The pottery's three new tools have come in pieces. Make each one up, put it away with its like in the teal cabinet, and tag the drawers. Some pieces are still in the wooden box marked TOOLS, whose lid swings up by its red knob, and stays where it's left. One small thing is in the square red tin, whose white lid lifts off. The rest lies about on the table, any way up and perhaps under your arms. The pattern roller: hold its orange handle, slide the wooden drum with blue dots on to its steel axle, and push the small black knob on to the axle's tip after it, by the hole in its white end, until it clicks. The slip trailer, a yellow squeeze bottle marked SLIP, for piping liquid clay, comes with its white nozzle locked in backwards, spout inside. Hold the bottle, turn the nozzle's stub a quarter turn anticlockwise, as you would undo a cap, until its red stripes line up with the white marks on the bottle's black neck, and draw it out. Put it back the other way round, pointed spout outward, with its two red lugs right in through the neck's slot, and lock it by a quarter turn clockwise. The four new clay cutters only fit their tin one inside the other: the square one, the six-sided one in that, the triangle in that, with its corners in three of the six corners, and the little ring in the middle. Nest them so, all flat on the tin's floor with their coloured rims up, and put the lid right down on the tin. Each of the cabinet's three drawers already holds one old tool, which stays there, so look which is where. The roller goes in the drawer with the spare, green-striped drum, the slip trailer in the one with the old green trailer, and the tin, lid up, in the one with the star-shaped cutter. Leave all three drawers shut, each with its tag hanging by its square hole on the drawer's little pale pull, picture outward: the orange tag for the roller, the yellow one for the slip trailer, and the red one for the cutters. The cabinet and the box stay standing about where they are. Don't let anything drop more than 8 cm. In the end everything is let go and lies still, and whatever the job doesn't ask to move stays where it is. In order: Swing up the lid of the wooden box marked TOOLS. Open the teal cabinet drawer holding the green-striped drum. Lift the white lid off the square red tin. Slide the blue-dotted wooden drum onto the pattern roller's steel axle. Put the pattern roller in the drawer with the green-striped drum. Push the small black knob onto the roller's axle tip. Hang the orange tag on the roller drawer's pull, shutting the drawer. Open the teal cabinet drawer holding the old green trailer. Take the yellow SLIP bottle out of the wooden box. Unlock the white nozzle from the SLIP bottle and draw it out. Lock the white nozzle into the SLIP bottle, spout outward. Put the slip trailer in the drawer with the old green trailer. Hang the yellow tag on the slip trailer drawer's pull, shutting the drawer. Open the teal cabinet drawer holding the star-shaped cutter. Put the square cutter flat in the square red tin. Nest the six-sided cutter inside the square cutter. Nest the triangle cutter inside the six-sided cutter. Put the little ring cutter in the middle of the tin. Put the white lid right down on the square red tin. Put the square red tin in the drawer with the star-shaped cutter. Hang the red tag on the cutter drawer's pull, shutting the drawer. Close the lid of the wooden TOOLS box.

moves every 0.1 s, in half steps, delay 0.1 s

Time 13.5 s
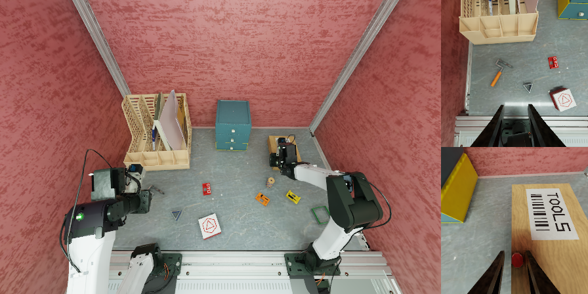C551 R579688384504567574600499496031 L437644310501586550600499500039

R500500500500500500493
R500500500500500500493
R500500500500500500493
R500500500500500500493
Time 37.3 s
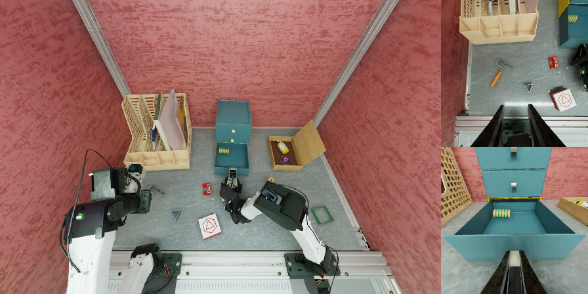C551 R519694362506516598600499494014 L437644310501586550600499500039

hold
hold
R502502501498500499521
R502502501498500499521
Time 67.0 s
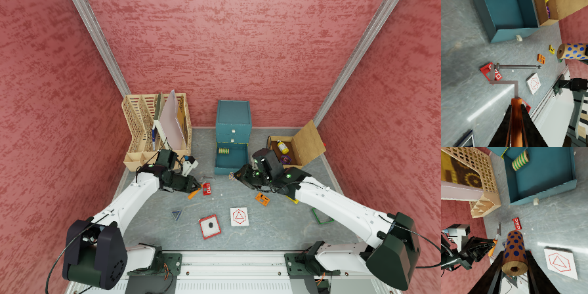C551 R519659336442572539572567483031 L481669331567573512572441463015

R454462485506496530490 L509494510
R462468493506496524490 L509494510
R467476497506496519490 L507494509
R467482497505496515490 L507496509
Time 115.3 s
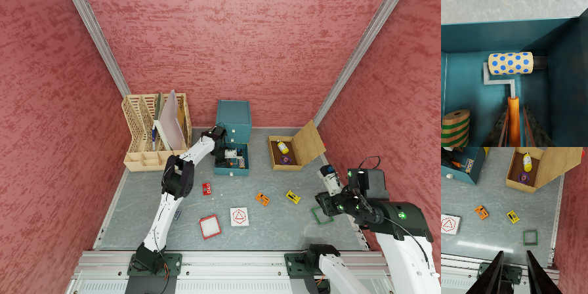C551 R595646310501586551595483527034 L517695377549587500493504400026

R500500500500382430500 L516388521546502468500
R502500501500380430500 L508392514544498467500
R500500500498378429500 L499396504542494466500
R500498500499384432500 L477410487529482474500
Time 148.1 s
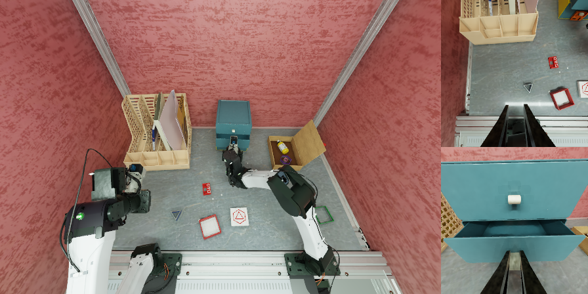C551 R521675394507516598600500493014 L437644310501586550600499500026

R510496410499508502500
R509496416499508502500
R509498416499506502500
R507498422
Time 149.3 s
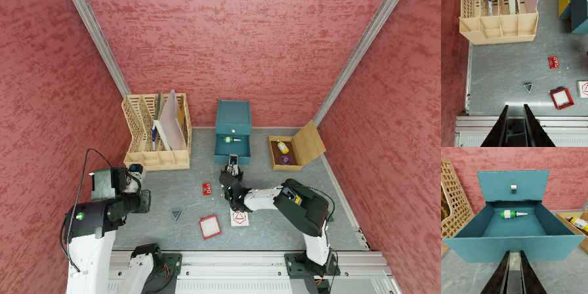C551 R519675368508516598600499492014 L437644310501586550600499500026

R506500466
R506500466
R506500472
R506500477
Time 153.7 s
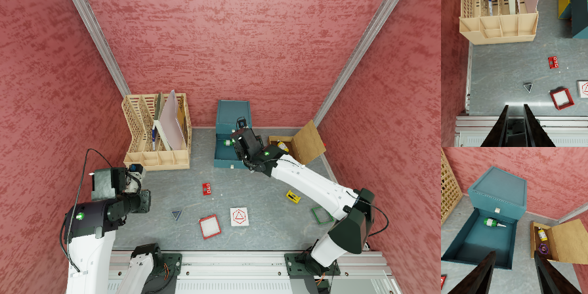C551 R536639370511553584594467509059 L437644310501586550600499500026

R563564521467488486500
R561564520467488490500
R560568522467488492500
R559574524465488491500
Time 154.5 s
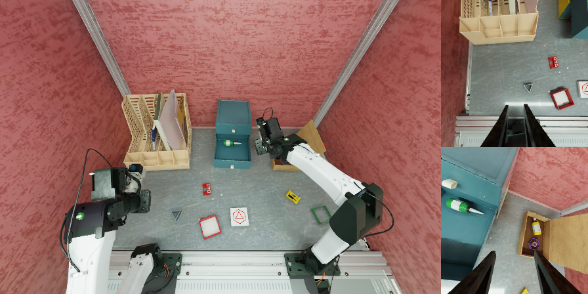C551 R557651379510571570592467521059 L437644310501586550600499500026

R539564521473492499500
R539560521474490501500
R539556523473490503500
R547562530471488504500
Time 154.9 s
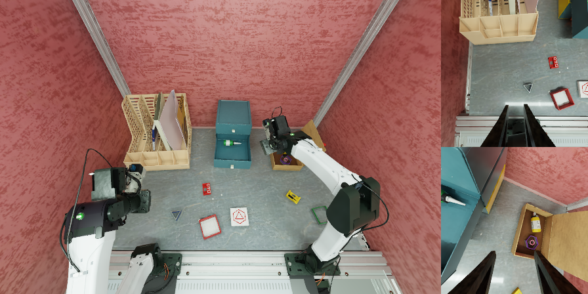C551 R566658382509578562592470525059 L437644310501586550600499500026

R537556522476492502500
R539562516475492506500
R541562517474490507500
R548568526472490511500
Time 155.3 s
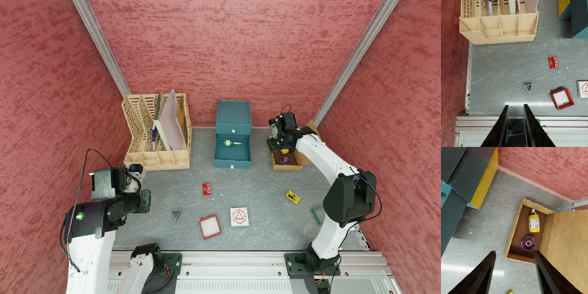C551 R575663386506583555593475528059 L437644310501586550600499500026

R538560518476492508500
R539564514475492510500
R539562516476490514500
R544566525475490516500
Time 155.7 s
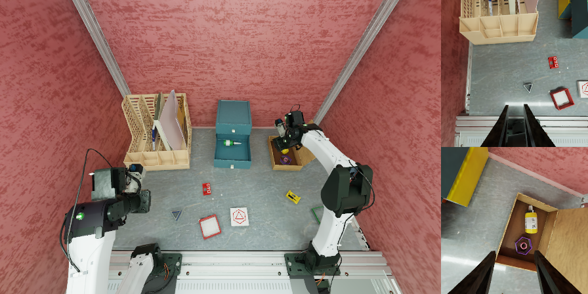C551 R584669391502588548594482530059 L437644310501586550600499500026

R534562512478492513500
R538564512479496511500
R536560513481496512500
R533558525484496513500
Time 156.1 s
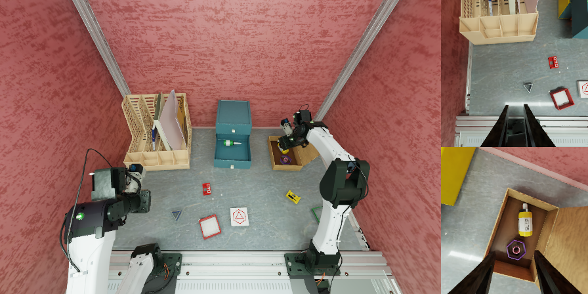C551 R593674395497590543595489530059 L437644310501586550600499500026

R534560519484496513500
R527554508485496512500
R514554503486496508500
R502554501487496506500
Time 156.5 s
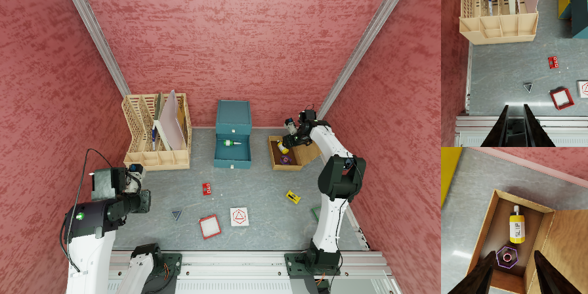C551 R600679399493591541595494529059 L437644310501586550600499500026

R497556501487496506500
R497556503490496505500
R497552503490496505500
R499548504492496504500
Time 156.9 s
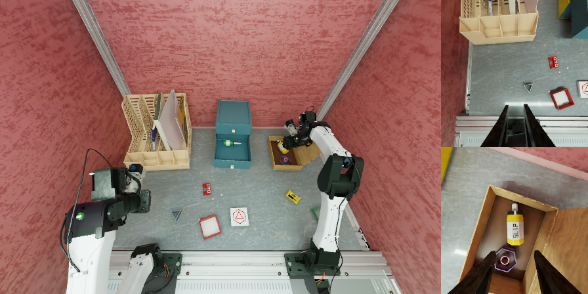C551 R600682400492592539595495530059 L437644310501586550600499500026

R498550506492496504500
R500550506492498504500
R501548504492498504500
R499542504492498504500
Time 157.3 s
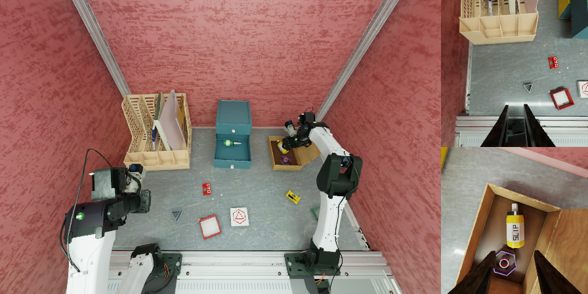C551 R601685400492592538595496530059 L437644310501586550600499500026

R499536504494498504500
R497532501494498504500
R497532501494498504500
R497534501494498504500
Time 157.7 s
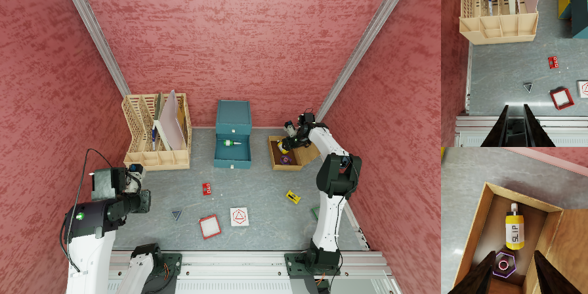C551 R601685401492592538595496530059 L437644310501586550600499500026

R497530501494498504500
R498518499
hold
R500494500
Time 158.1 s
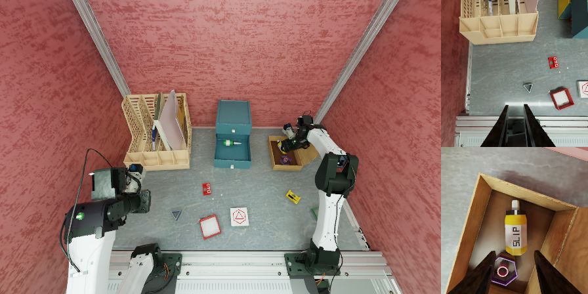C551 R600690400490593535595499530059 L437644310501586550600499500026

R500494500
R501496498
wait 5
R498512510
R497524520
R496532528
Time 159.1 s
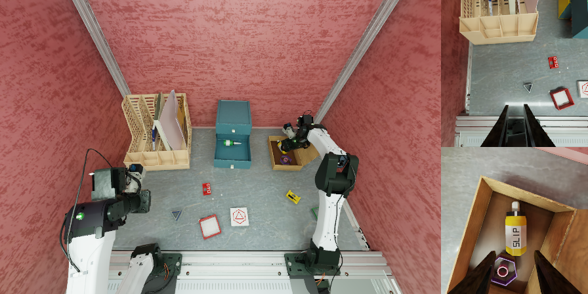C551 R600689402490592537595499531059 L437644310501586550600499500026

R494542521
R493546512494502500500
R495540509
R497532509
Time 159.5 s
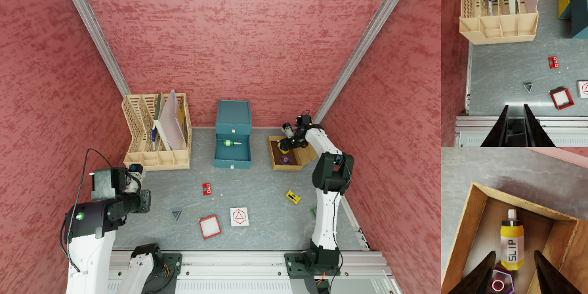C551 R601693405490592537595498531059 L437644310501586550600499500026

R495530509
R495532509
R492534510
R492532510
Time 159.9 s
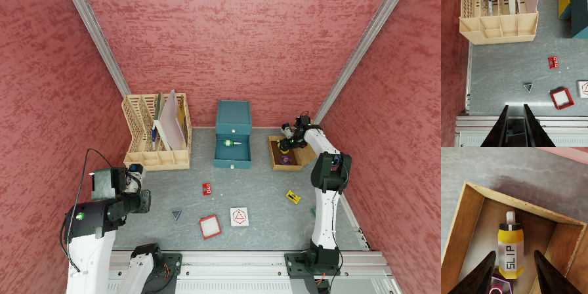C551 R601695406490593536595499531059 L437644310501586550600499500026

R493526508
R492520505
R492516505
R492516504
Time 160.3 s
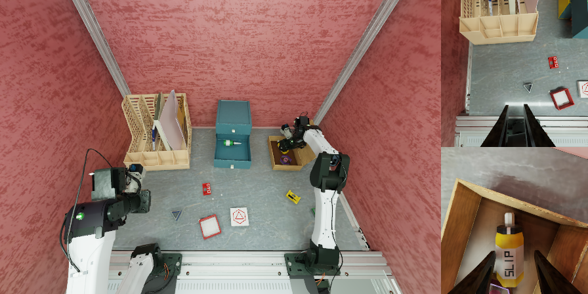C551 R601697407489593536595499531059 L437644310501586550600499500026

R492516504
R494516504
R497512503
R501506503
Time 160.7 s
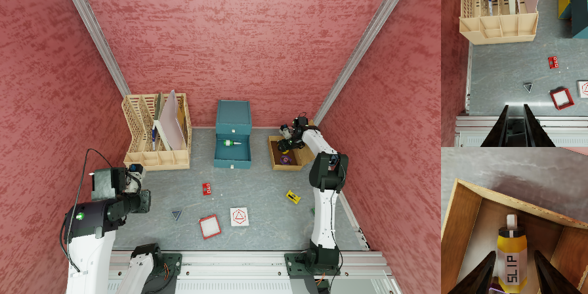C551 R600699407489593535595499530059 L437644310501586550600499500026

R504498501
R503494503
R502496501
R502496501
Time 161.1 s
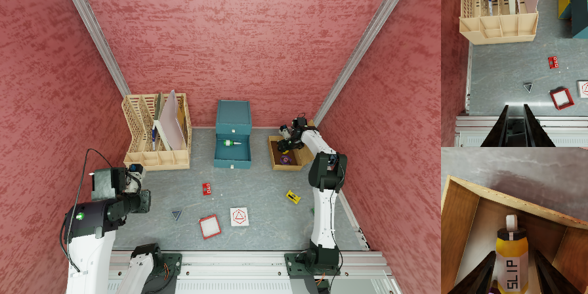C551 R600700407490593535595499530059 L437644310501586550600499500026

hold
hold
R501496498
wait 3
R501498498500500500460
R500496500500500500460
R501498498500500500460
R501498498500500500464
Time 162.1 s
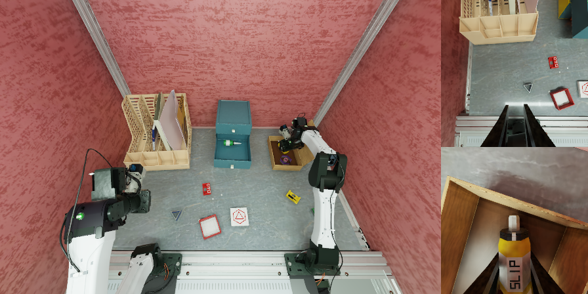C551 R600700407490593535595499530037 L437644310501586550600499500026

R501498498500500500463
R501498498500500500463
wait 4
R498472487496500501490 L525498513505512491516
R496444475489500500490 L549498529511524483516
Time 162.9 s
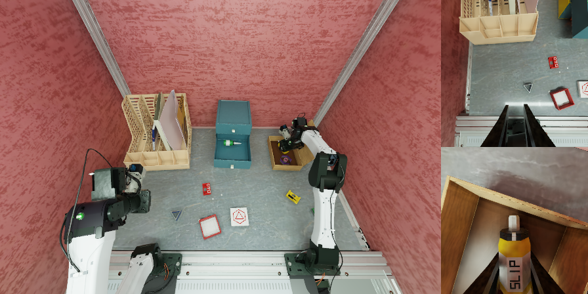C551 R600700407490593535595499530038 L437644310501586550600499500029

R497416486498496499490 L563500536512530479508
R497394508511494498490 L569504538513534477500
R497390520520492497490 L567504537512534479500
R496410518518494498490 L548502531511526483500
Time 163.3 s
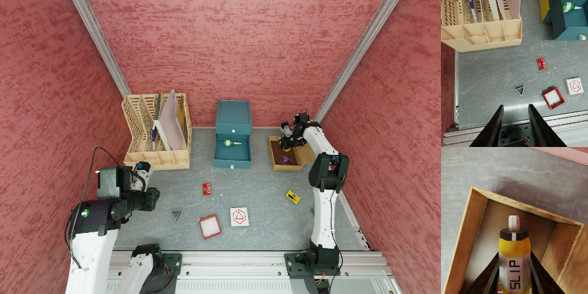C551 R600693406490594534595499530038 L443645313512584553599493489041

R480420491525484494490 L560500535511532481500
R463432461533474491490 L571502539513538477500
R462442465531476492490 L565502532511534481500
R455432488541474492490 L560502528511532481500
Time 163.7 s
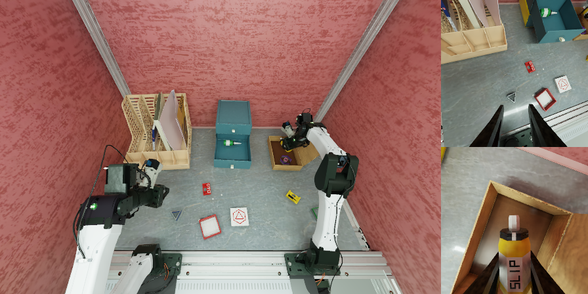C551 R598686399490592537594496535038 L452646318528580552595484474041

R454438498547472494490 L558496528513530481500
R450460467541470494490 L564498530511534481500
R458460480534476495490 L553498524510528484500
R455454488536476496490 L553498524510528484500
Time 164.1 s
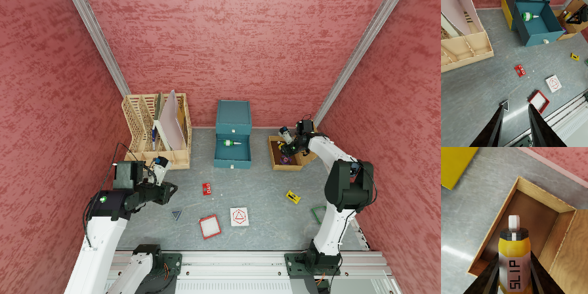C551 R592683390489588546589488545038 L459647322541576550589478461041

R453452483537474497490 L554498522511530483500
R449462458534472495490 L561498525511534481500
R456462473529476496490 L551496519511528483500
R455458477531476496490 L555496518511530481500
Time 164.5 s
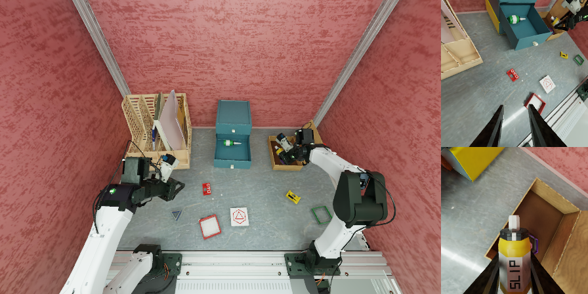C551 R587682381486584553583481552038 L465649325551573546583473451041

R455460473533476497490 L559498519511532481500
R448468451531474496490 L565498522512536479500
R456466473529480498490 L551496517511528483500
R457462478530480498490 L551494517511528481500
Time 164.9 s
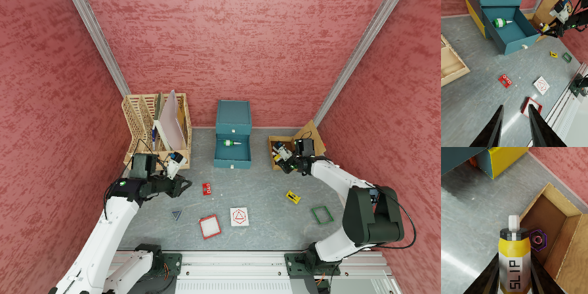C551 R582680371483579559577474558038 L472650328562568540574468440041

R456464473533478497490 L556494516512530479500
R450470450531476496490 L565498520511536476500
R459466472527480497490 L551498512509528482500
R456462480531482496490 L553496513509530480500
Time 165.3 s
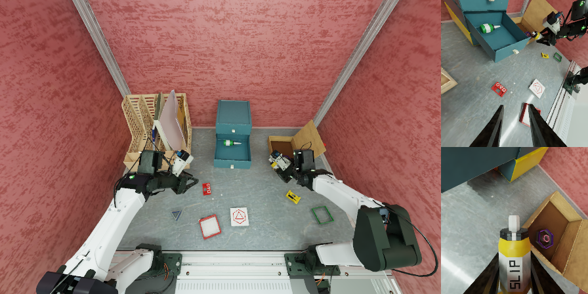C551 R576680361478574563571467563038 L479652332571562534564465432041

R453462478535480498490 L560494516511532476500
R450470467533480497490 L562498516511534476500
R439462474537478497490 L569506521508532477500
R428454488544478497490 L573508522506532479500
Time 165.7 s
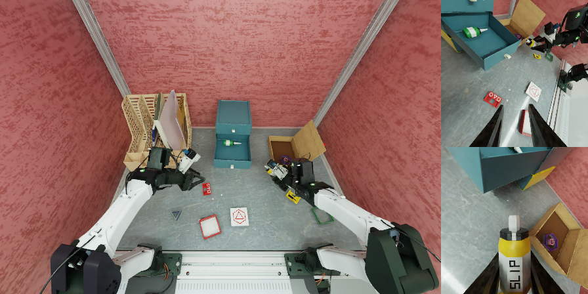C551 R569678353472568568564460566038 L486654335579556526553461425041

R439456499541482498490 L563504519507526481500
R433452508543482499490 L559506513506520485500
R429448514546482502490 L559500509507516488500
R430448517542482502490 L554500503504514489500
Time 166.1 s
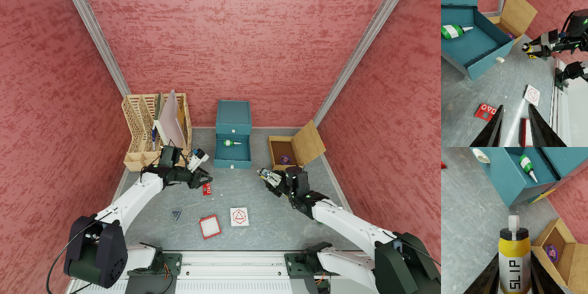C551 R559677349465559573555450567038 L494659338583552517543458420041

R424446515543482505490 L537502503501508492500
R420448515545482506490 L520496503501504492500
R426458511541484504490 L513492500501504492500
R423460508540482506490 L510494495500504494500
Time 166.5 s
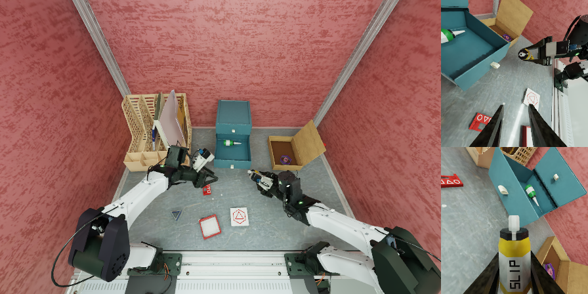C551 R547674348455547576547440565038 L498659339585551515540458418041

R418452508543482509490 L511496493498506495500
R424452509541484511490 L509498493498506495500
R423458506536484511490 L509498493498504495500
R430460506534486512490 L506498496
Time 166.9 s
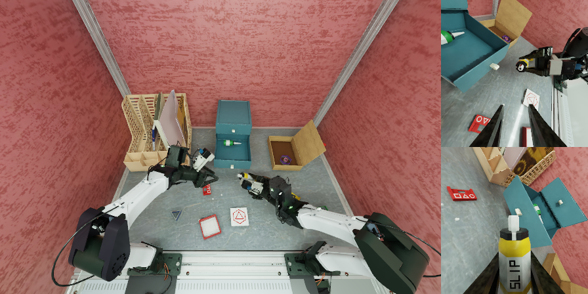C551 R535673346446538575540432562038 L499659339586550514538458418041

R431464502530486511490 L503498497
R444466503527488512490
R453466506524492511490
R459468508522494510490
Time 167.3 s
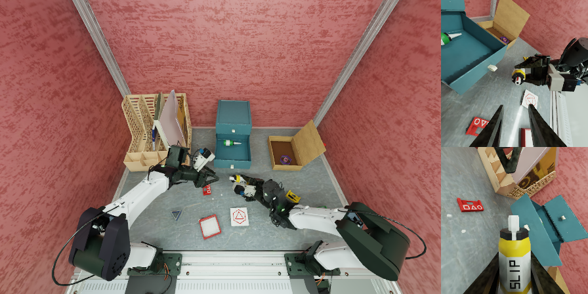C551 R526674344439531573535428560038 L500658338587548513537457418041

R462472505518494509490
R466472507518494509490
R469470510516496510490
R469472510516496510490
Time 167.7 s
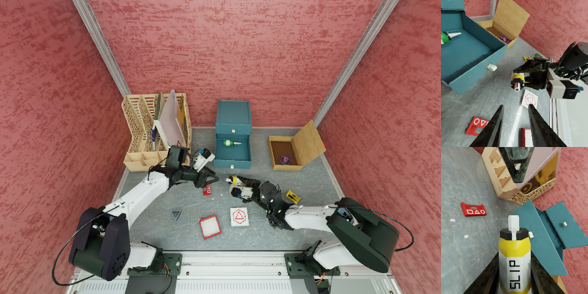C551 R522675343437528572534426558038 L500659338587548513537457418041

R467472509514496509490
R467472509514496509490
R471466511514498509490
R476464514514498509490
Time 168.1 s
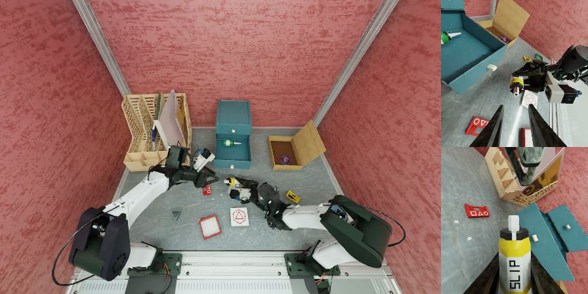C551 R520676343435528571532426559038 L500659338587548513537457418041

R479462516514500509490
R482464515514500509490
R482466515511500510490
R482466515511500510490
